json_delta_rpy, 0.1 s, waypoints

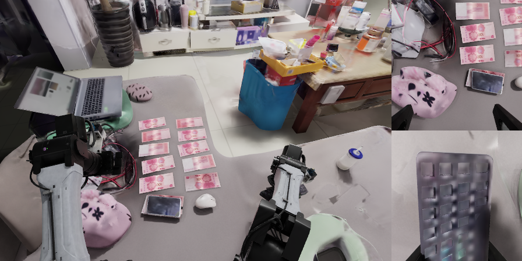R 243 -376 110, 13 -31 -94, -97 -25 -5, 56. L 273 229 300, 45 1 -89, 4 -100 1, 95. Camera -103 -42 831, 70 -2 -72, -6 -100 -2

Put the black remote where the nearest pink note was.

{"right": {"position": {"x": -17.7, "y": 41.1, "z": -10.0}, "rotation": {"roll": -1.4, "pitch": 1.0, "yaw": 0.8}, "grip": 0.48}, "left": {"position": {"x": 0.0, "y": 0.0, "z": 0.2}}}
